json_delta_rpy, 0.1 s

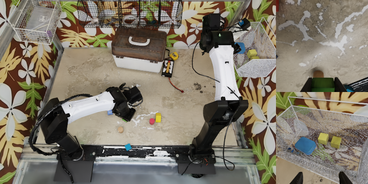R 403 -431 378, 32 -85 -42, -93 -36 1, 52. L 179 51 89, 4 -7 -100, -47 -88 4, 28. Camera -134 -34 925, 48 3 -87, 2 -100 -2

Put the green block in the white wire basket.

{"right": {"position": {"x": -1.9, "y": 13.7, "z": -3.2}, "rotation": {"roll": 1.7, "pitch": 1.0, "yaw": 1.9}, "grip": 0.55}, "left": {"position": {"x": 4.6, "y": 8.4, "z": 11.4}, "rotation": {"roll": -0.7, "pitch": -1.0, "yaw": 0.9}, "grip": 0.00}}
